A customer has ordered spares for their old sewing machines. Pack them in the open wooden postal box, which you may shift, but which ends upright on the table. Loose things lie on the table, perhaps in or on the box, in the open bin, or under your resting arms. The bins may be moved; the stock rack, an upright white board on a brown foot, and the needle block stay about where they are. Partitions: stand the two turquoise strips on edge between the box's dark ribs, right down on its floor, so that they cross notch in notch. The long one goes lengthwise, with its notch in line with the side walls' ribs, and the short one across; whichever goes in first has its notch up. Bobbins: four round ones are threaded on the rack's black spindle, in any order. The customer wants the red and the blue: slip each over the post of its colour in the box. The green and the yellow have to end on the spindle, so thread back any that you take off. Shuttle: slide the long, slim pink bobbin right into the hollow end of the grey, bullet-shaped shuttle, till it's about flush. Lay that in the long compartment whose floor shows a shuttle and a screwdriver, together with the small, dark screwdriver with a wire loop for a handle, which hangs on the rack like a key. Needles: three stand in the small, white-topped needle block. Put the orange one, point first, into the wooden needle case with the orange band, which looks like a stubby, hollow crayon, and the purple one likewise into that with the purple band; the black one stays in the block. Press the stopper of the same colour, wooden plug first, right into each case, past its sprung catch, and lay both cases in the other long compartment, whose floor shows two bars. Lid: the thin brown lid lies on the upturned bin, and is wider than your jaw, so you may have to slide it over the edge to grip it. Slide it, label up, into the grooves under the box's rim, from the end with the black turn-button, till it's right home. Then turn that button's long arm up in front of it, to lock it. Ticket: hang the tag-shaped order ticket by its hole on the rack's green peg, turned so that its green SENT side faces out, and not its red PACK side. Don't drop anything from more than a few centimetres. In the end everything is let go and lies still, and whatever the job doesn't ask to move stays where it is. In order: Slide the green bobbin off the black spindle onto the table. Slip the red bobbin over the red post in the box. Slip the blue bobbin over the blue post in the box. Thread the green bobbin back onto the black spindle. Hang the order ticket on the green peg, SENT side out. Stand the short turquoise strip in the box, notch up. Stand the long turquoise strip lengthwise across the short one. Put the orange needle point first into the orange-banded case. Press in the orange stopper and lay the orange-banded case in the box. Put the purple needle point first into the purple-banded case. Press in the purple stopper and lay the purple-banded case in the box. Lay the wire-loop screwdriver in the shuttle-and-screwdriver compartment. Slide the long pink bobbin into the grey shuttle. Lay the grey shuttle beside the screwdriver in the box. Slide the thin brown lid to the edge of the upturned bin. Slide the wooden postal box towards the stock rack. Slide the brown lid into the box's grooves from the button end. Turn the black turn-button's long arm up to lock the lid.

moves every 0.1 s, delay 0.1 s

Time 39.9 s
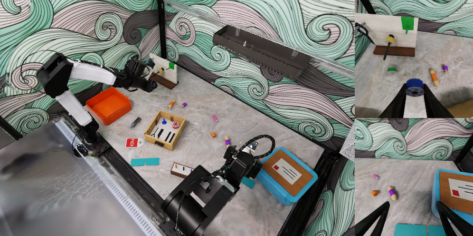C550 R573679351552540576582503443095 L469676450546566559581495442035

L494508457473490518500
L493512456473490519500
L493512455473491519500
L492509454473491519500
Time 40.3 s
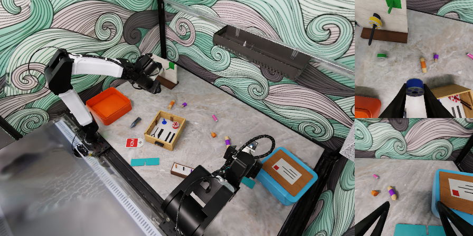C550 R573679351552540576582503443095 L475676437533585541584493447035

L493507453473491518500
L494505451472492518500
L493504450472492518500
L493505450472492518500
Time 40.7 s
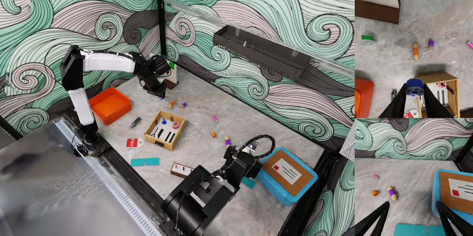C550 R573679351552540576582503443095 L480676426520595522587493452035

L493506450472492519500
L493512453474493518500
L492517456477493517500
L487513467483494514500
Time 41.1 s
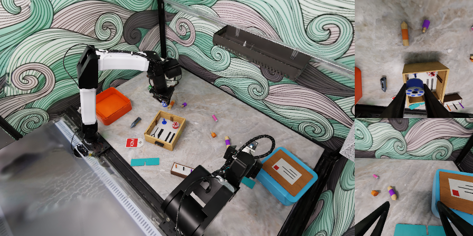C550 R573679351552540576582503443095 L484678416510599503589492456035

L485510474486495512500
L486506479489495511500
L487507483491496509500
L487510486493496509500
